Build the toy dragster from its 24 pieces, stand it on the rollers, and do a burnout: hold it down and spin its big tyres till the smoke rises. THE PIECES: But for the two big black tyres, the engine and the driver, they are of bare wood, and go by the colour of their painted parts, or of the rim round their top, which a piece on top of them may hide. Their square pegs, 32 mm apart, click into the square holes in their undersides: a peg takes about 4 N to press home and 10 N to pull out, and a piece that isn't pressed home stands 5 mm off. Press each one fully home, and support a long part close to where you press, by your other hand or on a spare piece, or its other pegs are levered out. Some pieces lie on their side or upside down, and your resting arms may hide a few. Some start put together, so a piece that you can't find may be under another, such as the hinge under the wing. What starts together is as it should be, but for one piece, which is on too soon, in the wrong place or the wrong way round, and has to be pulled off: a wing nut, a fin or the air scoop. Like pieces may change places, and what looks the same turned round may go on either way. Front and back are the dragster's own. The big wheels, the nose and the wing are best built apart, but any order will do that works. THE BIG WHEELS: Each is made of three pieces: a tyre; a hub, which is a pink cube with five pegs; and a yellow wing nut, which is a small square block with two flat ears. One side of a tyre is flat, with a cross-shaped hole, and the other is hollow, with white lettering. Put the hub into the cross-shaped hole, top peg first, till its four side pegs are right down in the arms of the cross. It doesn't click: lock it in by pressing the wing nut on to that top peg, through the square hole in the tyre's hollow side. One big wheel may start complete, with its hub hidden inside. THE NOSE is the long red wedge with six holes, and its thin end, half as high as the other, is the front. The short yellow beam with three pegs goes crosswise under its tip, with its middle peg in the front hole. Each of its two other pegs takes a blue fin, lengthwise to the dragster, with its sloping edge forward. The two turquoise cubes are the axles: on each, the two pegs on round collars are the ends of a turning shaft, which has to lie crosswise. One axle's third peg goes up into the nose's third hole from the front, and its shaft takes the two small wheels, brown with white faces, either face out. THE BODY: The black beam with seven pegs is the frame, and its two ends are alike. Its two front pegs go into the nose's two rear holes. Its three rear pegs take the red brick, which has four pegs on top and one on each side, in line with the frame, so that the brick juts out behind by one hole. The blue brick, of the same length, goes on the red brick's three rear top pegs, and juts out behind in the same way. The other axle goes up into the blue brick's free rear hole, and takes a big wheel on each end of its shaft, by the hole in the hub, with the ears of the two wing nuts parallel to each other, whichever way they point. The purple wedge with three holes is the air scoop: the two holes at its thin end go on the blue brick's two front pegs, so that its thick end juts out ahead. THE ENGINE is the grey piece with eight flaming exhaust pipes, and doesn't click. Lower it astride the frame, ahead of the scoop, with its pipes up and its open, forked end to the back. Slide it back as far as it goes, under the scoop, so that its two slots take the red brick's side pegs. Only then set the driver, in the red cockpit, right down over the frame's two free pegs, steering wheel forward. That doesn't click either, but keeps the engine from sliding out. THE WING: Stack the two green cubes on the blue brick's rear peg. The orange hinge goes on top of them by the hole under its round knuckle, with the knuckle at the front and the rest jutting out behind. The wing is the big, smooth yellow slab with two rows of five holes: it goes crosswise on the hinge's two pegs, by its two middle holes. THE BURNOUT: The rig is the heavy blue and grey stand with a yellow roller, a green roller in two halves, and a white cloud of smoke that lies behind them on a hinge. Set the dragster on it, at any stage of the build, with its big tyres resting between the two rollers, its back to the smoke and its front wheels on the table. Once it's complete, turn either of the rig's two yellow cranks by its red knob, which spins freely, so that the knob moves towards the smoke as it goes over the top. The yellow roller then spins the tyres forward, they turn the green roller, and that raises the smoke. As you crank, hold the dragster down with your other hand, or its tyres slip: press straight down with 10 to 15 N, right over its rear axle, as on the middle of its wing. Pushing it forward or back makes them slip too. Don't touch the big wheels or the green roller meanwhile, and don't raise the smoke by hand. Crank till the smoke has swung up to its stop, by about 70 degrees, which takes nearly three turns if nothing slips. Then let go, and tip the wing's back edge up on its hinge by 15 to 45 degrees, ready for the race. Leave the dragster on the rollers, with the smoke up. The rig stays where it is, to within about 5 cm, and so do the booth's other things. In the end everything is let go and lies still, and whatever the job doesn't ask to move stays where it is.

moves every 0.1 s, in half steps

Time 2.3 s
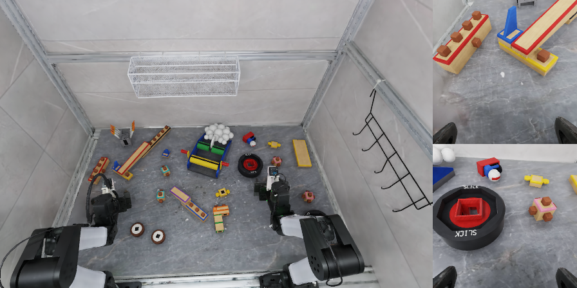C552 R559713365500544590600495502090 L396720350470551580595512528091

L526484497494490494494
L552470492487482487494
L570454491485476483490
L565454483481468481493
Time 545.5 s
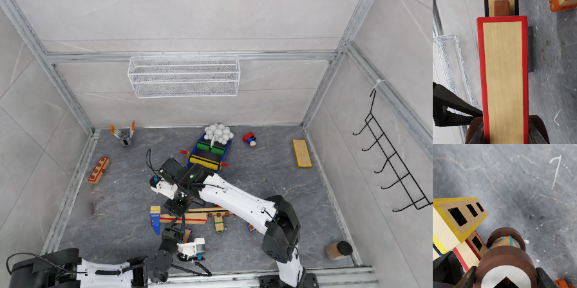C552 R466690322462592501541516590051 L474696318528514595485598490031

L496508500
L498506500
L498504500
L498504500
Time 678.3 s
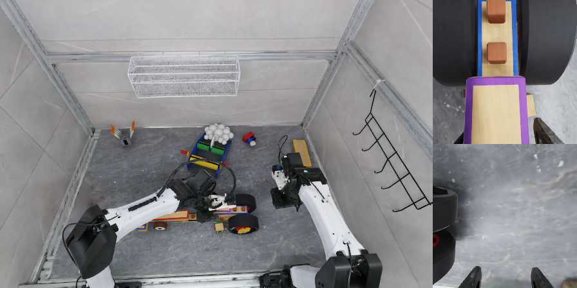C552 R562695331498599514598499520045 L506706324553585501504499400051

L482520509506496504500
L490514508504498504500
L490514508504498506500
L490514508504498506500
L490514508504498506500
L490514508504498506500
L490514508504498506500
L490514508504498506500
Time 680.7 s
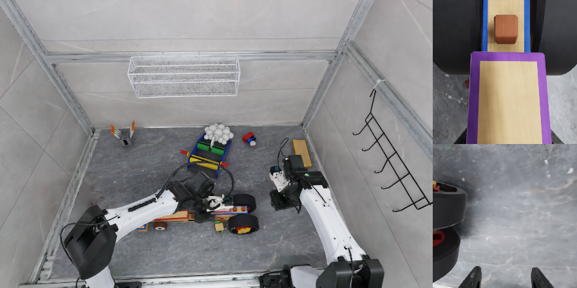C552 R560696330492598517596503528045 L504709325550586504507501400051

R482496503531468519500 L504494500
R482496505537466522500 L504494500
R480494509541464522500 L504494500
R477494513543462522500 L504494500
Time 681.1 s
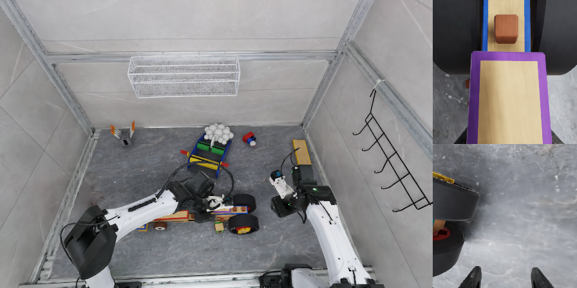C552 R559697328480594529591507541045 L504709325550586505507501400051

R475492515543460522500 L504494498
R475490517545460522500 L504494500
R475488517547460522500 L504494500
R475486515545462522500 L504494498
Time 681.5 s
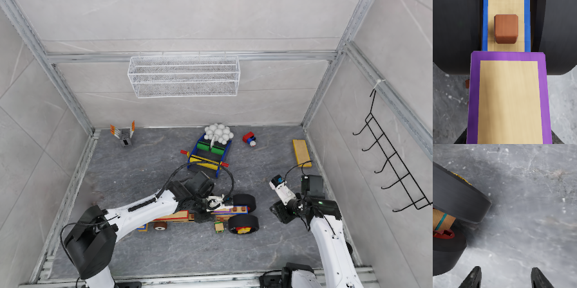C552 R558698328466585541584507554045 L504709325550586505507501400051

R475482513545462520500 L504494500
R475482513539466518500 L504494498
R475482511537470516500 L504494500
R478482509531474513500 L504494498
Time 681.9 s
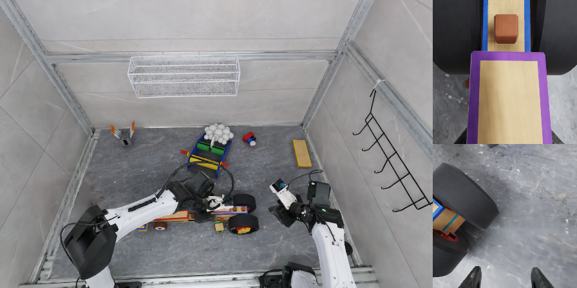C552 R557698329455576548576504565045 L504709325550586505507501400051

R482484509527478513500 L504494498
R486484507524480511500 L504494500
R486488505522484511500 L504494500
R486490503518486509500 L504494500
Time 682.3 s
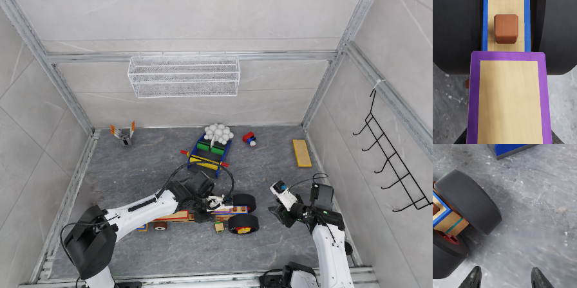C552 R556697330449570550571501570045 L504709325550586505507501400051

R488492503516488509500 L504494500
R494492504510494506500 L504494500
R502498504504500504500 L504494498
R506504502500506502500 L504494498
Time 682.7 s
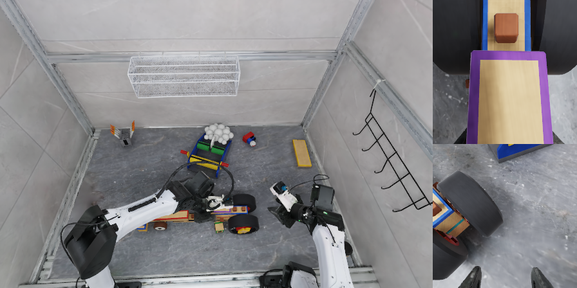C552 R556697330448568551570501571045 L503709325550586504506501400051

R506504502500506502500 L504494498
R504504502 L504494498
R504502502 L504494498
R504502502 L504494498
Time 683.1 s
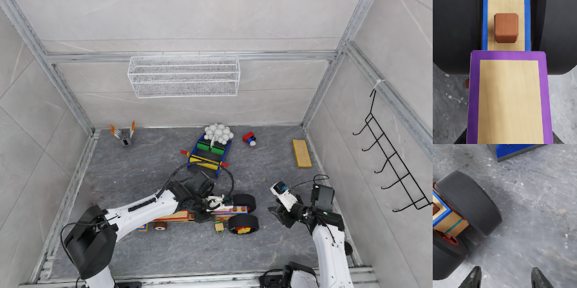C552 R556697330448569551571501570045 L503709325550586504506501400051

R502500502 L504494498
L504494498
L504494500
L504496500
hold
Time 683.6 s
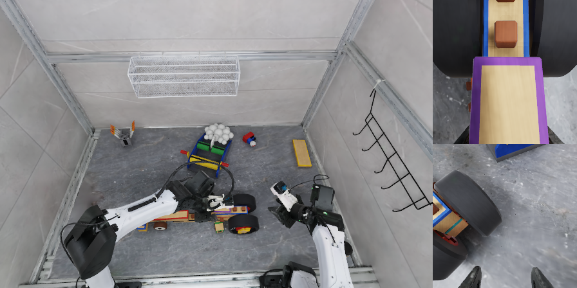C552 R556697330449569551572501570045 L504708325551586504506501400051

hold
hold
hold
hold
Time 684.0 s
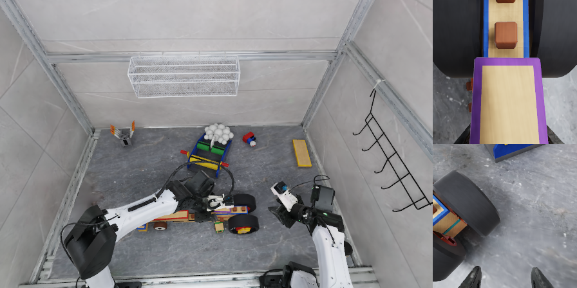C552 R556697330449568552572501569045 L504708325551586504506501400051

hold
hold
L492500500499498516500
L486500499497494530500
L488488501498494536500
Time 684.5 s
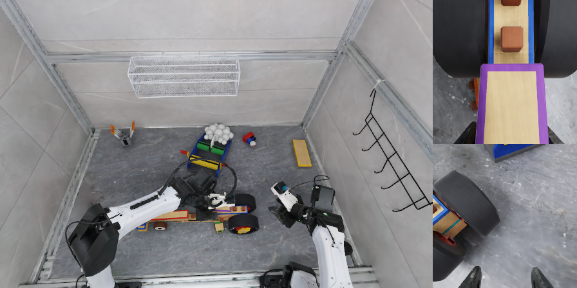C552 R556697330449568552572501569045 L505707326546589503506500400051

L486484497498492536500
L490476496499492532500
L492472496499492528500
L494472494497494526500
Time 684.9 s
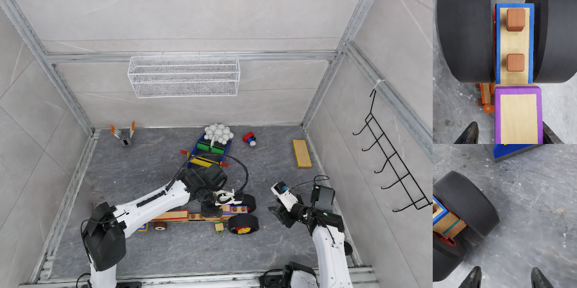C552 R556697330449568552572501569045 L507700327537593504506502400051

L492474492497496526500
L492476490497498526500
L492474490497500526500
L491476488497498528500
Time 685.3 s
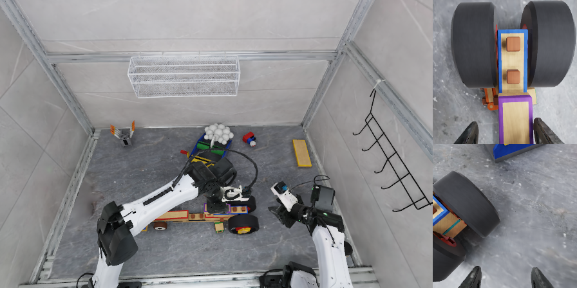C552 R556697330449568552572501569045 L511693327531595503504502400051

L486478489497498530500
L481486487495496532500
L475492487495496532500
L471506487495494528500
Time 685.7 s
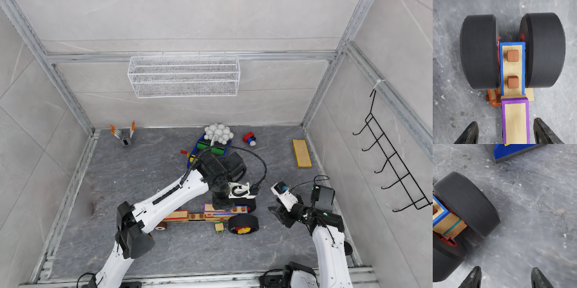C552 R556697330449568552572501569045 L514689327524597502503502400051

L469514487495494526500
L470516489497494520460
L478512493499496516460
L480510495501496512468
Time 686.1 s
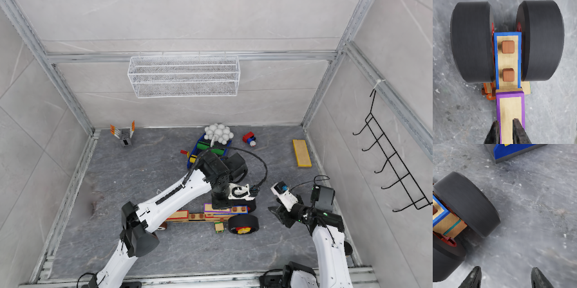C552 R556697330449568552572501569045 L512689326519598500503500400007

L484508495502496510487
L486508497502496510500
L486508497502496510500
L486508497502496510500
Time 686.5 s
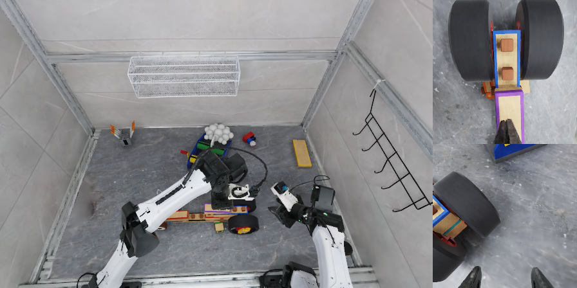C552 R556697330449568552572501569045 L512689326518598500503500400000

L486508497502496508500
L488508499502496508500
L488508497502496508500
L490506498502496506500
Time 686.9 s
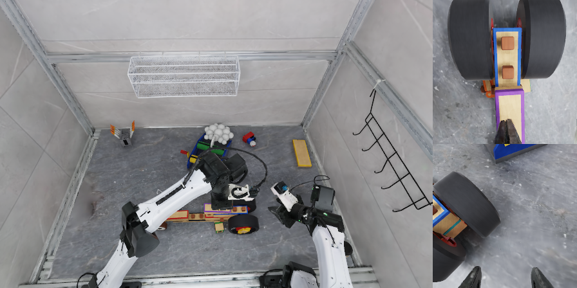C552 R556697330449568552572501569045 L511690326517598501504500400000

L490506498502496506500
L490506498500498506500
L490504500
L492502500
L492502500
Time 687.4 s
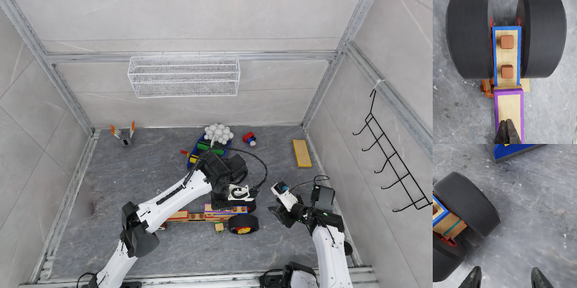C552 R556697330449568552572501569045 L511690326517599501504500400000

L492504500
L492504500
L492506500
L492506500
L492506500
L490510498502496504500
L490516496
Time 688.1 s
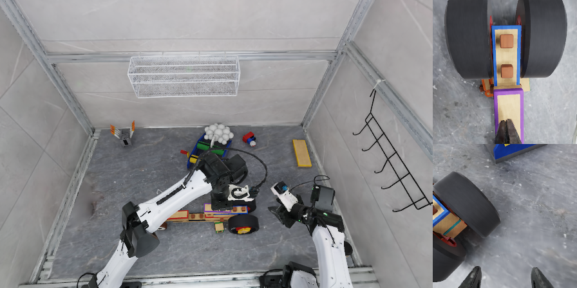C552 R556697330449568552572501569045 L510692325515599499504499400000

L490516494502494500500
L496496498506494492500
L494496494504496494500
L496502496504496496500
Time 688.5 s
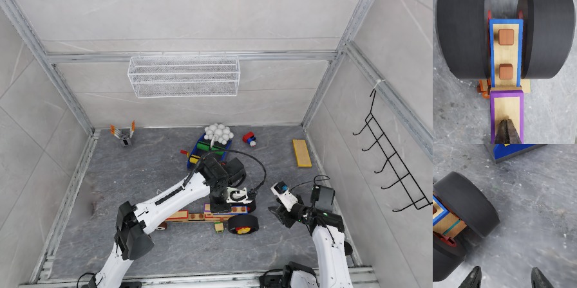C552 R556697330449568552572501569045 L510693325516599501506500400000

L496506498
L494508496
L494508496
L492508494
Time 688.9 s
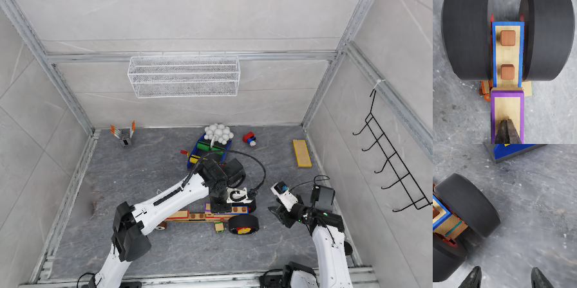C552 R556697330449568552572501569045 L511694325519598503506501400000

L490506494
L490506494
L490506494
L490506494
L490506494
L490506494
L490506494
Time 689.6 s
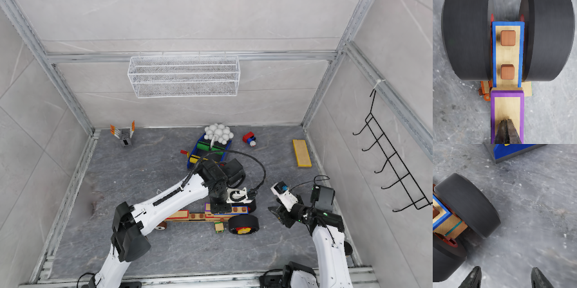C552 R556697330449568552572501569045 L511694325519598503507502400000

L490506496
L492506496
L492506496
L492506496
L492506496
L492506496
